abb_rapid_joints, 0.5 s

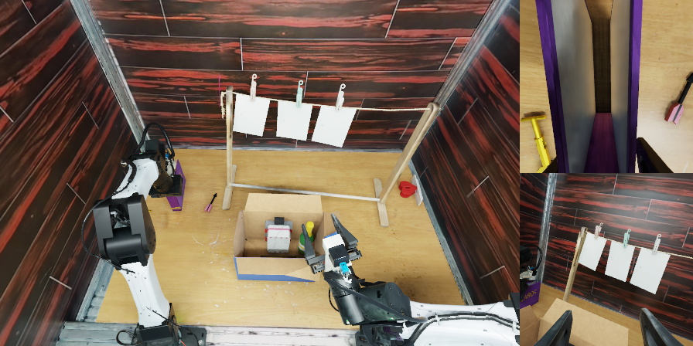R joints 83 58 27 62 57 -39, 186 -69 359, 91 33 27, 28 -94 21, 65. L joints 11 115 94 -54 3 5, 436 376 96, 25 0 -97, 7 -100 2, 55. Camera -101 53 893, 63 2 -78, 3 -100 0
T_ROB_R: MoveAbsJ [82.7,58.5,26.6,62.2,56.8,-39.4], vmax, fine, tool0;
T_ROB_R: g_MoveTo 65.0;
T_ROB_L: MoveAbsJ [11.0,115.1,93.5,-54.1,2.9,5.1], vmax, fine, tool0;
T_ROB_L: g_MoveTo 54.7;

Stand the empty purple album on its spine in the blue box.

T_ROB_R: g_MoveTo 65.7;
T_ROB_L: MoveAbsJ [11.4,115.5,93.2,-53.2,2.5,4.9], vmax, fine, tool0;
T_ROB_L: g_MoveTo 55.0;
